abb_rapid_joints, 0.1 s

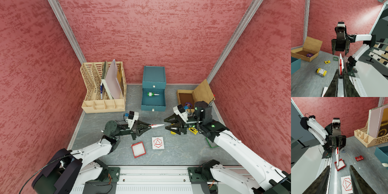R joints 22 63 45 -11 -67 -10, 200 -59 263, -2 98 -20, 96 -4 -27, 45. L joints -30 72 20 66 55 -29, 191 36 249, 6 -99 14, -95 -2 31, 13. Camera -47 59 799, 63 -1 -78, 0 -100 1
T_ROB_R: MoveAbsJ [22.0,62.9,45.0,-10.5,-66.7,-10.3], vmax, fine, tool0;
T_ROB_R: g_MoveTo 45.1;
T_ROB_L: MoveAbsJ [-30.2,71.5,19.5,66.0,55.4,-29.3], vmax, fine, tool0;
T_ROB_L: g_MoveTo 12.5;

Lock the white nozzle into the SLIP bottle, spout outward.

T_ROB_R: MoveAbsJ [24.4,64.5,43.4,-4.3,-67.4,-7.0], vmax, fine, tool0;
T_ROB_R: g_MoveTo 44.0;
T_ROB_L: MoveAbsJ [-30.5,71.2,18.2,67.5,54.3,-27.9], vmax, fine, tool0;
T_ROB_L: g_MoveTo 0.0;
